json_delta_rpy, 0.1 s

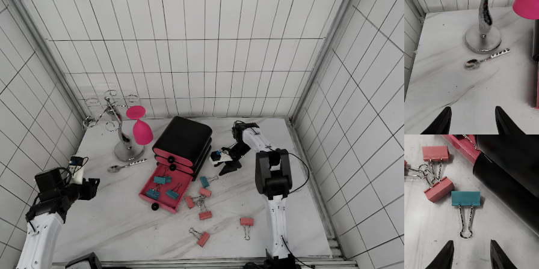R 401 -138 52, -23 61 -76, 93 37 2, 43. L 294 359 156, 75 -7 -65, -8 -100 0, 55. Camera -115 -57 901, 65 -1 -76, -1 -100 0

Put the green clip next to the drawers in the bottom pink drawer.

{"right": {"position": {"x": -0.2, "y": -0.3, "z": -0.6}, "rotation": {"roll": 0.1, "pitch": 0.2, "yaw": -0.1}, "grip": 0.46}, "left": {"grip": 0.61}}
